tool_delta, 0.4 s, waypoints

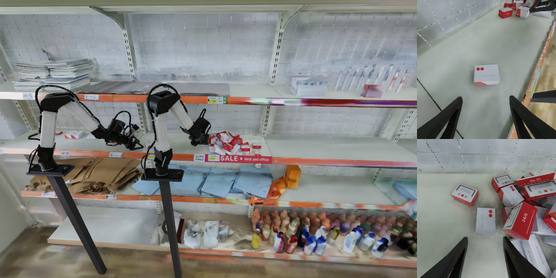R -39 622 1072, 16 68 71, 99 -8 -15, 58. L -445 626 1051, 67 58 45, 56 0 -83, 76. Camera 666, 0 49 87, 100 0 0

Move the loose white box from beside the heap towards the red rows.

R506499510503513508501 L509501511504500497500
